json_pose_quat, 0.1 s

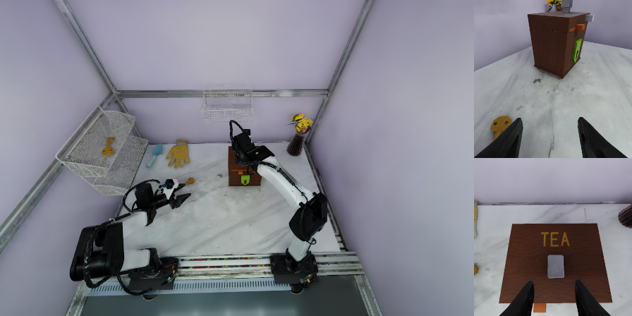R 422 -106 268, 71 -1 -71, -1 -100 1, 44. L 308 192 136, 55 -80 -26, -83 -56 0, 59. Camera -109 -49 904, 63 -2 -78, -3 -100 0
{"right": {"position": [0.422, -0.106, 0.268], "rotation": [0.007, 0.924, 0.000, 0.383], "gripper": 0.044}, "left": {"position": [0.308, 0.192, 0.136], "rotation": [0.285, 0.701, -0.370, 0.539], "gripper": 0.059}}

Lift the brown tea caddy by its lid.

{"right": {"position": [0.433, -0.107, 0.248], "rotation": [0.005, 0.924, 0.001, 0.383], "gripper": 0.045}, "left": {"gripper": 0.060}}
